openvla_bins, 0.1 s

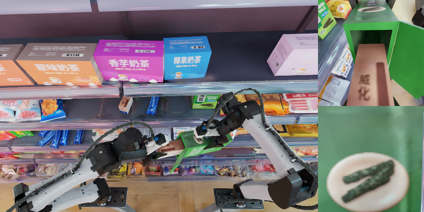R 186 143 758, -58 55 60, -25 -82 51, 70. L 15 175 722, 82 8 57, 27 82 -50, 38. Camera 837, -2 -57 -82

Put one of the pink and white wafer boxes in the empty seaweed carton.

128 128 128 128 128 128 188 130 127 129 128 129 128 99
